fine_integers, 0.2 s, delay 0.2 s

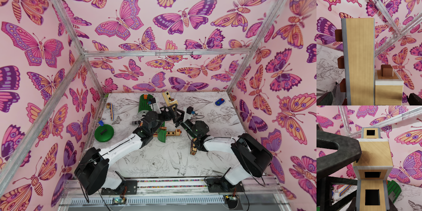R 355 -19 258, 75 63 20, 66 -72 -22, 31. L 359 4 291, 81 -59 -5, -38 -58 72, 94. Camera -105 73 888, 62 0 -78, -2 -100 -1
35493,-1933,25785,-15985,-3773,-18019,3106,35865,407,29139,17832,1528,12810,9420

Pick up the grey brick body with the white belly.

35523,-1933,25672,-16053,-3790,-17981,0,37410,-38,29526,17625,1661,12894,9404
